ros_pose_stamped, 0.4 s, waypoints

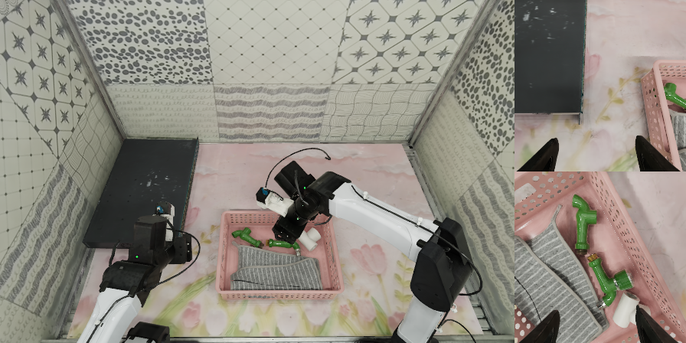R 291 -21 141, 15 27 -95, 86 -51 -1, 69. L 249 274 147, 68 -7 -73, -1 -100 8, 70. Camera -117 65 886, 63 -1 -78, -1 -100 1
right_pose: {position: {x: 0.2911, y: -0.0209, z: 0.1406}, orientation: {x: -0.857, y: -0.490, z: -0.136, w: 0.081}}
right_gripper: {position: 0.0693}
left_pose: {position: {x: 0.2493, y: 0.2740, z: 0.1470}, orientation: {x: 0.929, y: 0.009, z: 0.367, w: 0.040}}
left_gripper: {position: 0.0698}

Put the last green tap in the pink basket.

right_pose: {position: {x: 0.2905, y: -0.0213, z: 0.1422}, orientation: {x: -0.857, y: -0.489, z: -0.140, w: 0.079}}
right_gripper: {position: 0.0696}
left_pose: {position: {x: 0.2495, y: 0.2742, z: 0.1473}, orientation: {x: 0.929, y: 0.008, z: 0.367, w: 0.036}}
left_gripper: {position: 0.0705}
